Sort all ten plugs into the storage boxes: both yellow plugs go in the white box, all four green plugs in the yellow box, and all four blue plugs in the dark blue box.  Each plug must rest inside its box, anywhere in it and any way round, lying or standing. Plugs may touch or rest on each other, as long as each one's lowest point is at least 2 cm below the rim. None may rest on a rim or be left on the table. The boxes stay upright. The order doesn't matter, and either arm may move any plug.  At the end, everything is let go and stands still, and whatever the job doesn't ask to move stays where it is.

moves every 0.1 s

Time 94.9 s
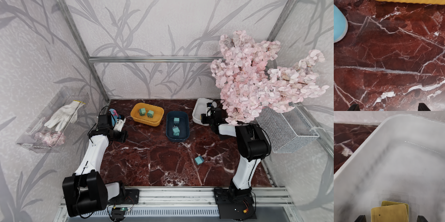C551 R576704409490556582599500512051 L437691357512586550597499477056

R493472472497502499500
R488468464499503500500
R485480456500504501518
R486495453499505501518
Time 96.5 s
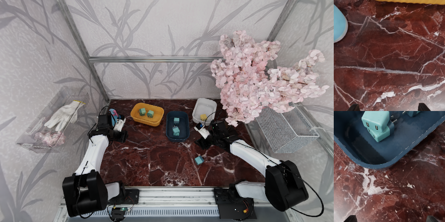C551 R556698356454576545569499573069 L437691357512586550597499477056

R505515443481442479500
R509513445483443477500
R512511449487444475500
R515510451489445474500
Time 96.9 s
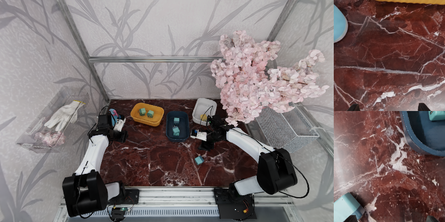C551 R556700347459591510516496599069 L437691357512586550597499477056

R517509452493446473500
R520508452496447472500
R514508454498457477500
R508507456499466482500
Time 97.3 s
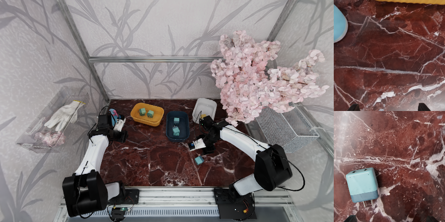C551 R555701339478598498467495594069 L437691357512586550597499477056

R507505467498480487500
R511503474496490491500
R514503481495496493500
R514503482494498494500
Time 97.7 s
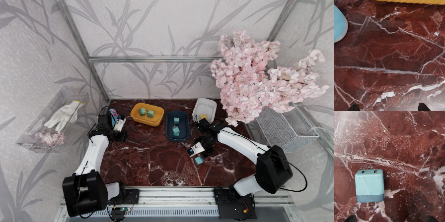C551 R554701336483599499455493589069 L437691357512586550597499477056

R514503482493499494500
R513503481493499495500
R511502483494500495500
R508501486495500496500
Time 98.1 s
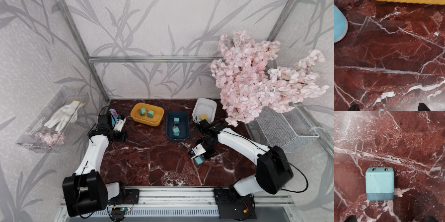C551 R556702333487599495454498589069 L437691357512586550597499477056

R505500492497500498500
R502500496
hold
hold
